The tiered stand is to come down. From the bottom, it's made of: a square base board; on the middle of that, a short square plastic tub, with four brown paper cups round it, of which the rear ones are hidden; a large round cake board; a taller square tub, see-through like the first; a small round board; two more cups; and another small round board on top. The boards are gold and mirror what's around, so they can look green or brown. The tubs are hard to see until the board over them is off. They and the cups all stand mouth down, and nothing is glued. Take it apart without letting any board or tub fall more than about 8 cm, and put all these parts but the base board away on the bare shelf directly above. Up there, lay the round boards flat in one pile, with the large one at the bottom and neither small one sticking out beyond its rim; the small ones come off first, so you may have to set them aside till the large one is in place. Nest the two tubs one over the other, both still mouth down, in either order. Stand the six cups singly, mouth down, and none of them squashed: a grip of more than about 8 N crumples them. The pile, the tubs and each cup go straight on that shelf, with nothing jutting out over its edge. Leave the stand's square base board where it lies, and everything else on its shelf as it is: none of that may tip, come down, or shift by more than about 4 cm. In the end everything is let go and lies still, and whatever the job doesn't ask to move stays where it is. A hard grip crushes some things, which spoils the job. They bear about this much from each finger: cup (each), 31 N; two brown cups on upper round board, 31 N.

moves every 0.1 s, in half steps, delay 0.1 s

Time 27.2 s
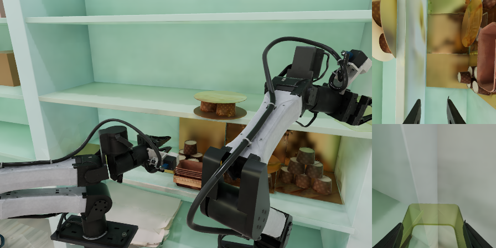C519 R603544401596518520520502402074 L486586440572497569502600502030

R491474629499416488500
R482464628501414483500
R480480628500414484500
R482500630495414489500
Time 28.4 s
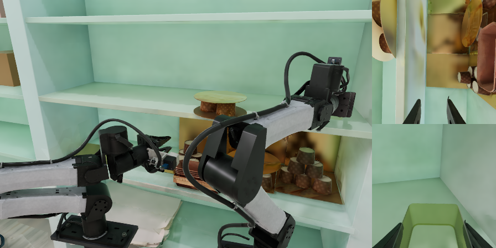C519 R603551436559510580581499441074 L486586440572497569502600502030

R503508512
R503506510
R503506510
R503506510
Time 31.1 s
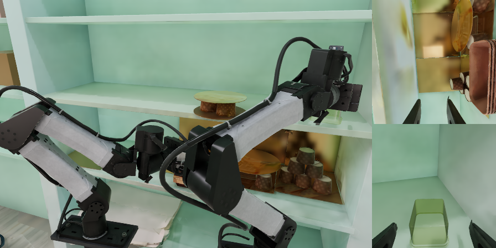C519 R595543424561515578579500438090 L507593442563512577489599494030

R537454425493566506500 L619508516495486491500
R549444416495578505500 L635516520497490490500
R558450409496586509500 L641528523500494492500
R563478399495590512500 L639542528502492491500
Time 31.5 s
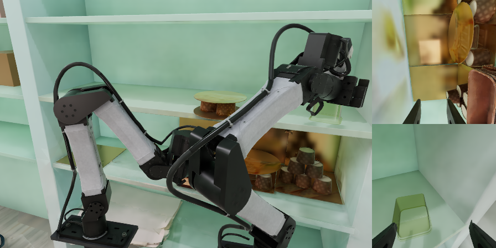C519 R600539414580525555557498418090 L528598446559513580490599492030

R563502391496594514500 L631554532504490491500
R550524388502586508500 L602568538506484492500
R535528395510576499500 L576574543508478492500
R519572412510554497500 L548576547509474495500
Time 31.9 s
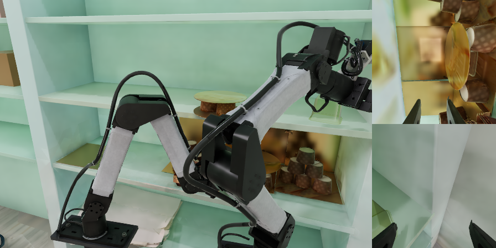C519 R609544401593533519521497402090 L547610451555508583496600493030

R513614428508540500500 L532574547510472497500
R506646446505522503500 L519556532508478500500
R501654460505512503500 L513538517507486502500
R494656477502498501500 L508514506504492501500
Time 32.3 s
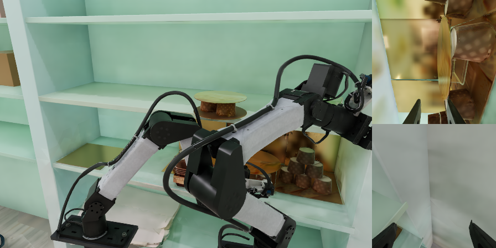C519 R611567392595531504505500400090 L551622456546504589497600497030

R490656494501488502500 L509502504504494499500
R484646525499470504500 L509498502
R481636551497456505500 L509500502
R475612582496442507500 L508502500
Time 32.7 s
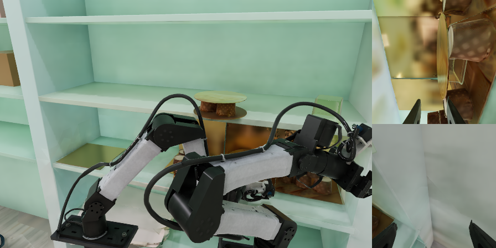C519 R610593393594532514514501401090 L551622456545504589497600498030

R468600602494430510500 L508502500
R463572619494424508500 L506502498
R457562628493418510500 L503502497
R457546626494420508500
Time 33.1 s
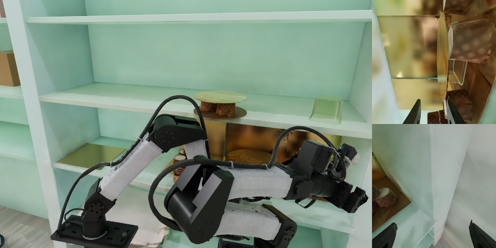C519 R607606408583536543546499411090 L552622457544503590497600498030

R456536618495424505500
R464526587495442504500
R471518558495458504500
R480504533498474501500
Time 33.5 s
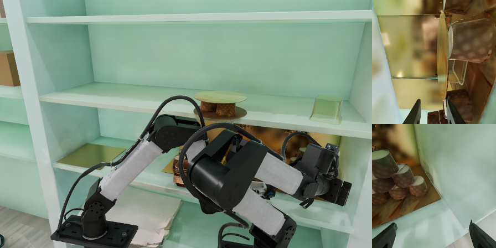C519 R603612421565540564570499429090 L552622457543503590497600498030

R488492522501484498500
R494488516503490495500
R495490512503494497500
R496494509
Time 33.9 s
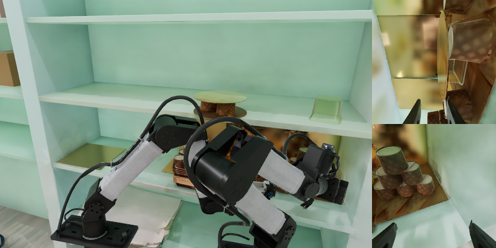C519 R602612423562539568574499433090 L552622457543503590497600498030

R496496507
R496496507
R497496505
R499496502
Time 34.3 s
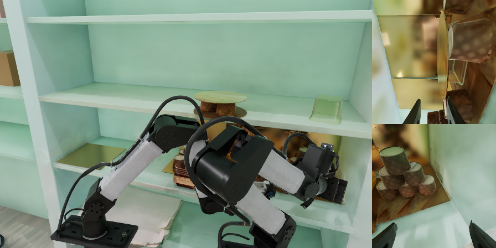C519 R601612424561539569575499434090 L552622457543503590497600498030

R502496501
R502496501
R502496501
R502496499
R502494499
R502494499
R502494499
R502496499
R502496499
L507506510
L512512520
L520518528
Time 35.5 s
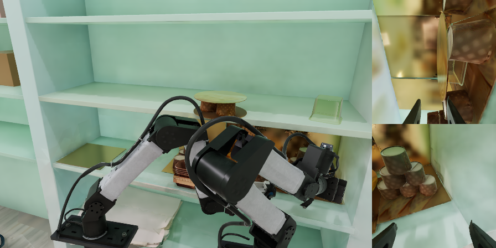C519 R601612424561539569575499434090 L553623457543502590497600498030

L522520542499502502500
L524514549
L527510551
L522502533
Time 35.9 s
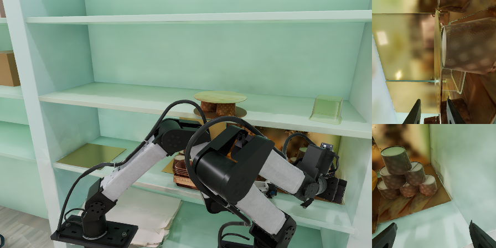C519 R601612424561539569575499434090 L556626465542503591497600498030

L517500518500506500500
L512500505
L509502504
L505502503
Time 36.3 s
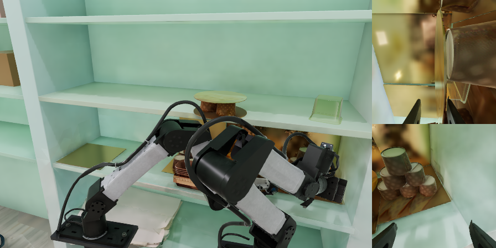C519 R601611424561539569575499434090 L557625467543503590498600498030

L505502503
L505502503
L505502503
L503502503
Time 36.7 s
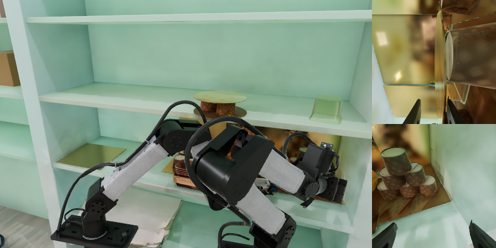C519 R601611424561539569575499434090 L558625466544503590498600498030

L501504504
hold
hold
hold
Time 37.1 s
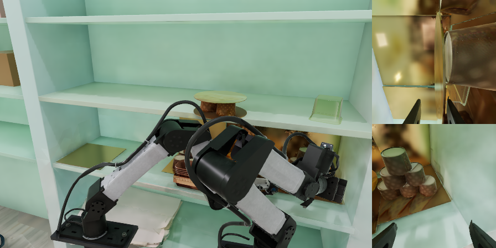C519 R601611424561539569575499434090 L558626467544503590497600498030

L500500500500500500470
L500500500500500500470
L500498500500500500491
L500496500
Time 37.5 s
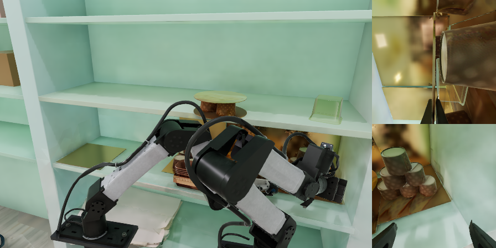C519 R601611424561539569575499434090 L558626467544504590496600498003

L500494500
L500494500
L500494500
L500494500
L500494500
L500494500
L500494500
L500494500
L500494500
L500494500
L500496500
L502468491502498493498
L503440482503498487498
L493436469502498491498
L480434460501498496498
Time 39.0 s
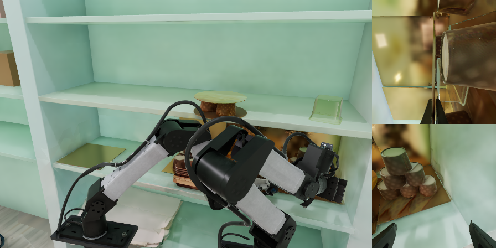C519 R601611424561539569575499434090 L558623467544502590498600498003

L476458459
L477486469499498504498
L481502483497498505498
L484498488
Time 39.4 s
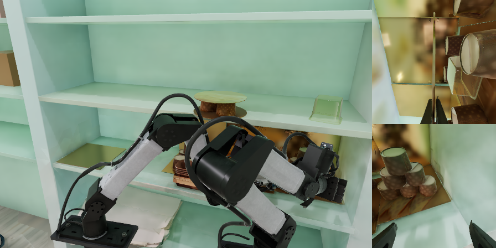C519 R601611424561539569575499434090 L556620463544503590497600498003

L490488488
L490484488
L490484488
L490486488
